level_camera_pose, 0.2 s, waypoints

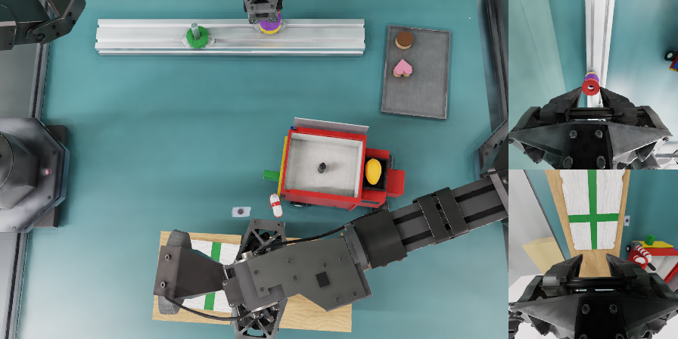R -15 663 -8, 0 100 0, 12 0 99, 53. L -4 695 454, 11 99 0, 0 0 -100, 40. Camera 796, -4 97 23, 100 4 0
R496666248500600500512500599053 L499674363511599500500500400040

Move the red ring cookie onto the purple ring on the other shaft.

L499674363511599500500500400025
